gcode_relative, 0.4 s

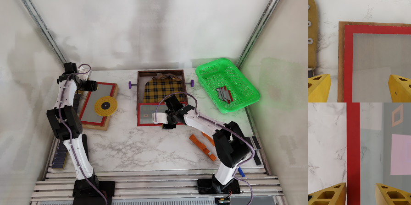R 323 -46 75, 20 42 -89, 97 2 23, 31. L 555 391 119, 51 -13 -85, -15 -99 5, 60. Camera -104 1 986, 52 0 -85, -2 -100 -1

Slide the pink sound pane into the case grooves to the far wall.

T1 G91 G1 X30.1 Y0.1 Z0.7 A0.0 B0.0 C0.0 S31.0
T2 G91 G1 X0.0 Y0.0 Z0.0 A0.0 B0.0 C0.0 S60.3
